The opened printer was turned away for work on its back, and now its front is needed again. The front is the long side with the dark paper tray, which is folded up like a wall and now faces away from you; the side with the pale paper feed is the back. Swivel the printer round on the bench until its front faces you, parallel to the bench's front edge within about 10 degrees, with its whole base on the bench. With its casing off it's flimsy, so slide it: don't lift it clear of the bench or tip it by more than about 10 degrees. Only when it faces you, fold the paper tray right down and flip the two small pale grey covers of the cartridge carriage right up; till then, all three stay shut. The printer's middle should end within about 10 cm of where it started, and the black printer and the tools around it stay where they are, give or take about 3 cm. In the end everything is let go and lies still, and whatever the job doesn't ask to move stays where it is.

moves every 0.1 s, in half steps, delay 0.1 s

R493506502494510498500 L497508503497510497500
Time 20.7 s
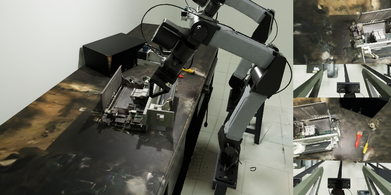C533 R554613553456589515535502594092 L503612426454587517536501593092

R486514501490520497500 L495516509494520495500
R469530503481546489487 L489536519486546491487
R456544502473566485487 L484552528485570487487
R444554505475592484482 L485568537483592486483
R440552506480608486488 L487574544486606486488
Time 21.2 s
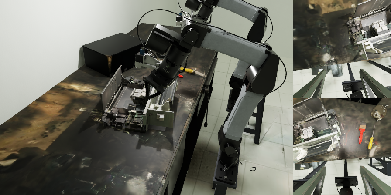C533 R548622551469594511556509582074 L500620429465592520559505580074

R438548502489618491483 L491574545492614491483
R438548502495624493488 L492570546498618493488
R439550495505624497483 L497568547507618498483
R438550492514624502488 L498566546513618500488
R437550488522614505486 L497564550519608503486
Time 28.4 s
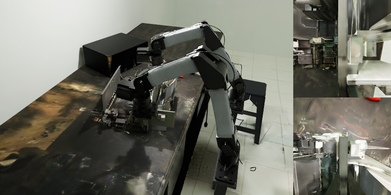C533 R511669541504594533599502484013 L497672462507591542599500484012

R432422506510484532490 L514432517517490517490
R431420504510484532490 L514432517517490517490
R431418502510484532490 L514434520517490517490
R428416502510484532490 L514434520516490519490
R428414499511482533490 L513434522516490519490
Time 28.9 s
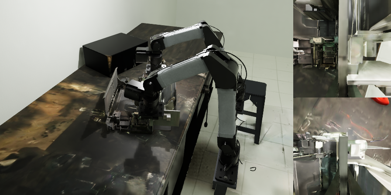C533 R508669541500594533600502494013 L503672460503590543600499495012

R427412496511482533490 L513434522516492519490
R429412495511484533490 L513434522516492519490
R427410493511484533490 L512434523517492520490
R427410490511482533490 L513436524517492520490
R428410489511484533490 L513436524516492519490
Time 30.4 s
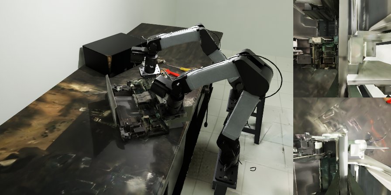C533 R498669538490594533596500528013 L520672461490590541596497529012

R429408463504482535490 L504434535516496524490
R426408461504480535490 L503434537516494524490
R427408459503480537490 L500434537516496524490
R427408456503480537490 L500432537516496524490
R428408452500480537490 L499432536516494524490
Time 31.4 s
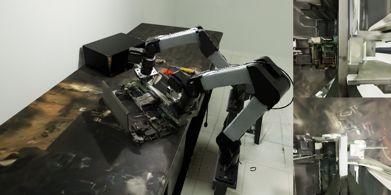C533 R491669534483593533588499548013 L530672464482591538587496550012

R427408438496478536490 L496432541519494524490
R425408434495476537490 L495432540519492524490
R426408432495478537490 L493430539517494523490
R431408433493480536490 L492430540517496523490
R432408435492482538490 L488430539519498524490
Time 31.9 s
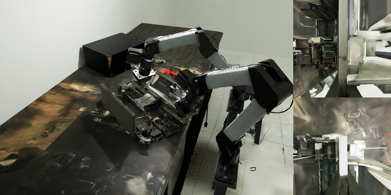C533 R488669532479593532582499557013 L534672466479591536581496558012

R435408434490482536490 L487430537519500524490
R440408438490486536490 L483430535518502525490
R440408441490488536490 L482430534516504524490
R452422451491492529490 L479442524513506522490
R460436461492496525490 L481454516510508519490
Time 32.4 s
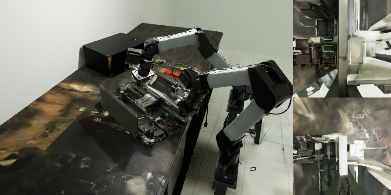C533 R487669531478592531580499560013 L536672467477591535578496562012

R471452470493498518490 L485466506506510515490
R480466480495500512490 L487480497500510513490
R488482490496502505490 L491492489497510510490
R498496499498506499490 L496504481492512506490
R497496497 L494504482492512506490
R495494496 L494504482494510508490
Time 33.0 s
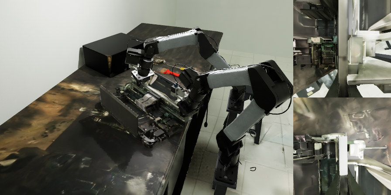C533 R487669531479593532580498560013 L536672467478591536579495561012

R494494498 L494504482492510506490
R494494498 L494504482492510506490
R494494495 L494502482492508506490
R494494495 L494504482492508506490
R494496498 L494504482491508508490
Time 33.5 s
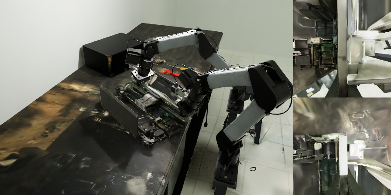C533 R487669531479593532580498560012 L536672467478591536580495560012

R494494498 L494504482491508508490
R495496496 L494504482492508506490
R495496496 L494504482492508506490
R495496496 L494504482491508508490
R495494496 L494504482491508508490
R495496496 L494504482492508506490
R497496497499504502514 L496502486493506505514
R498498499 L498502490496504505500
R498498499500502500517 L498498496497502503519
R501498498500500500507 L497492503502500501509
R504486493500500500510 L498472499502498501510
R508474488498500499507 L501454493500498503506
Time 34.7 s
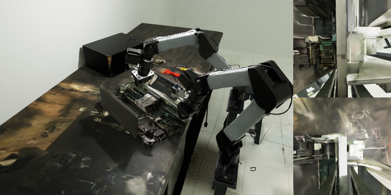C533 R487669531479592532580497560034 L537673466480591535580494560035

R509448484 L502416488503498505500
R504420477498500506500 L495376496509500511500
R497408469498500512500 L479358490513494516500
R503408463498500512500 L467362477511488518500
R511414441498502514500 L442384445510474519500
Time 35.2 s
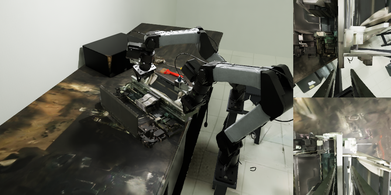C533 R490658529481593532579495561037 L539657461481592533577493563038

R519426422498502514500 L419402419508462522500
R539442389498502512500 L408418396503458521500
R552448371498504512500 L408428386500460521500
R571458369498506509500 L399434375497472519500
R582470375499508507500 L393436370496484515500
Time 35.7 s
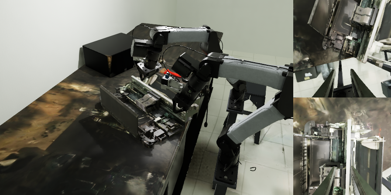C533 R497648507475591532576498565037 L521645439464590526549495587038

R590478390502510507500 L392442361494498513500
R594480399501510508500 L400452358495508512500
R599478408502510510500 L429464382495514512500
R599476417501510511500 L450460413496520517500
R597484425501510511500 L475462458496520517500
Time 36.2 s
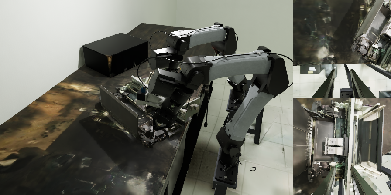C533 R515646483472590534575499566037 L503641411460589522538495592038

R595494431501510511500 L489466482494518513500
R587516435499510510500 L495470496494514510500
R577532434499510507500 L495472493495510509500
R566542441499512504500 L496474492494506508500
R556546443498512506500 L495474490494504508500
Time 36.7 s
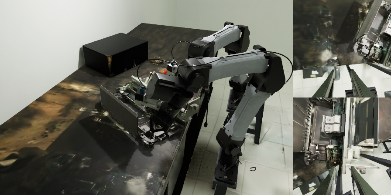C533 R532649468469588535575500566037 L502640410459588524544496590038

R543542458499512504500 L495474490494504508500
R535538472500510503500 L495474490494504508500
R519528487502508501500 L495474490494504508500
R511524496503506500500 L495474490494504508500
R507518498 L495474490494504508500
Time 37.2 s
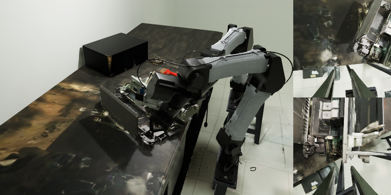C533 R538653462467588534577503564037 L501639410458588524544496590038

R508518499 L496480492495502506500
R508516499 L500488494
R508516499 L503494497
R507514498 L503494497
R507514498 L503494497
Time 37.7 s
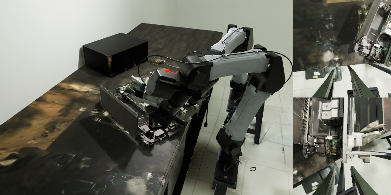C533 R538654462467588535577504564037 L501637409457587524545498589038

R507514498 L503494497
R507514498 L501494496
R507514498 L501494496
R506514500 L501494496
R504514501 L503496497
R503512503 L503496497
R502508501 L501496498
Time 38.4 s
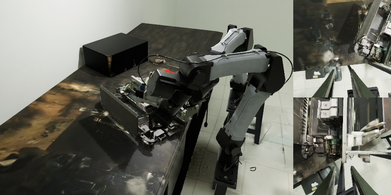C533 R538655462468588536578503563037 L501637409457587524545498589038

R502506501 L501496498
R502506501 L503496497
R501506498 L503496497
R501506498 L501496498
R501504498 L501496498
R500504500 L501496498
R500504500 L501496498
R500504500 L501496498
R500504500 L501496498
R500504500 L501496498
R500504500 L501496498
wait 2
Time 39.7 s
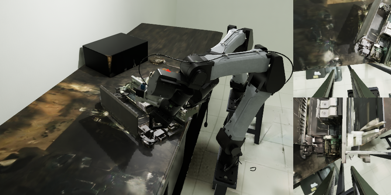C533 R538655462468588536578502563037 L501637409456587523545499589038

hold
hold
R502508501
R502516504
R499534510
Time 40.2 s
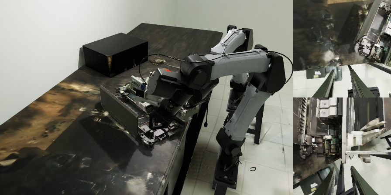C533 R539657462468588536578502563037 L501637409456587523545500589038

R496544515
R490546521
R486542525
R485530527
R486520525
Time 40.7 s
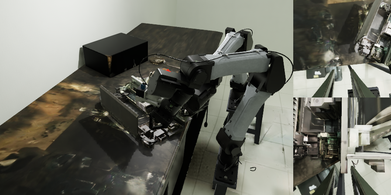C533 R538668464468588536578502562037 L501637409456587523545500589038

R490506515500498500491
R494498510500498500491
R495492509500498500482
R494492508500498500482
R494492508500498500485
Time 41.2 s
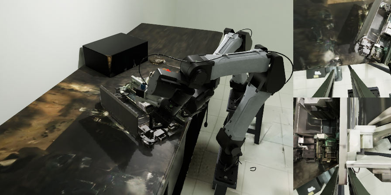C533 R537670465468588537578502563014 L501637409456587523545500589038

R494492508500500500489
R495492509498500499490
R494492508498500499494
R494492508500498500494
R490480505496500505494
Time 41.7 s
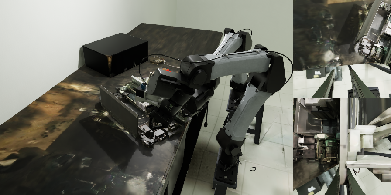C533 R537670465468588536578502563013 L501637409456587523545500589038

R486468501494500510490
R483452501493500515490 L491500508500502497500
R480436499489500519490 L483498517
R484430500488498521490 L462498541500502494500
R489424501488496524490 L448502561501502490500
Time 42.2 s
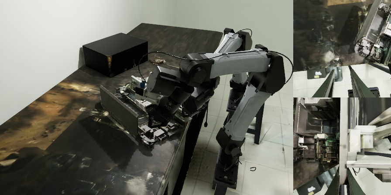C533 R537670465468588536578502563013 L499635411456587523547500588038

R507428514488490524490 L436506585500500487500
R518432525489486522490 L430506598499496489500
R528436535489482522490 L433508616498494490500
R530438539489480522490 L438510623498490493500
R532442543490480521490 L449512635497488495500
